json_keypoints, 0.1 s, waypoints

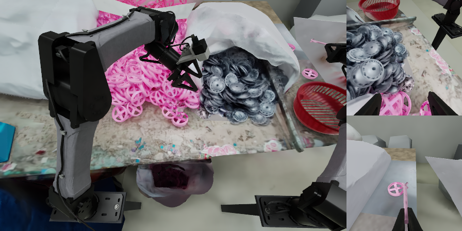R 647 -652 115, 98 13 -16, 13 -99 0, 5. L 367 -18 162, -27 -78 -56, -95 32 1, 65. Camera 6 52 522, 53 1 -85, 2 -100 0
{"right": {"points": [529.3, -667.5, 133.4, 645.2, -639.5, 114.9, 648.5, -664.5, 114.8]}, "left": {"points": [398.9, 75.8, 229.6, 326.4, -4.8, 163.0, 406.9, -31.6, 161.9]}}

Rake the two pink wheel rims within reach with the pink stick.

{"right": {"points": [577.7, -610.3, 121.3, 696.4, -616.6, 102.4, 693.6, -636.4, 101.9]}, "left": {"points": [398.4, 75.1, 228.7, 325.7, -5.7, 162.1, 407.5, -32.7, 161.2]}}
